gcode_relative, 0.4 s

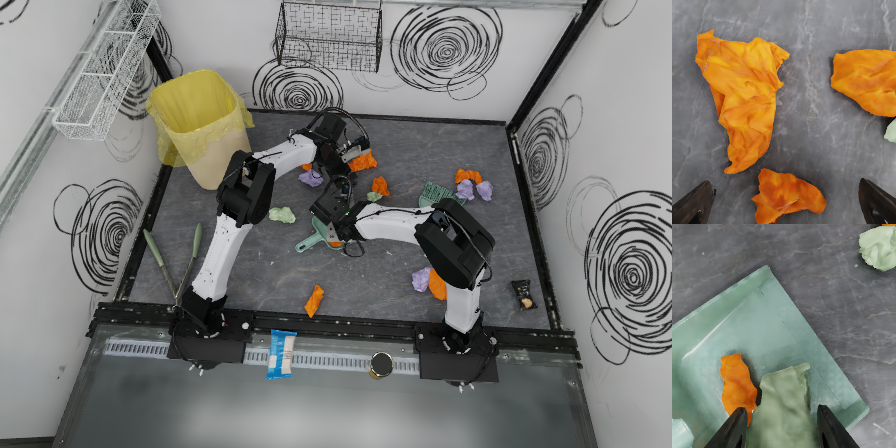R 281 -19 41, 47 2 -88, 4 -100 0, 44. L 486 -12 37, 28 -44 -86, -88 -47 -5, 92. Camera -198 -13 945, 48 2 -88, 6 -100 1

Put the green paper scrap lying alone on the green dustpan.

T1 G91 G1 X0.2 Y0.6 Z0.3 A-0.2 B0.2 C0.0 S0.0
T2 G91 G1 X-0.6 Y-0.6 Z-0.5 A-0.1 B0.1 C0.1 S92.9
